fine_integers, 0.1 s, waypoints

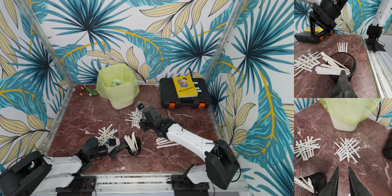R 306 -51 149, 57 41 -71, 59 -80 1, 21. L 165 45 106, 25 -94 -21, -97 -25 -3, 0. Camera -95 -62 877, 62 -2 -79, -2 -100 1
30628,-5143,14926,-25691,-8542,-10710,2062,16466,4496,10616,15660,-12364,12878,0

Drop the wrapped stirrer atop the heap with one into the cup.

33409,-5196,12430,-26507,-9786,-8153,1964,16266,4858,9314,16130,-12407,12406,0
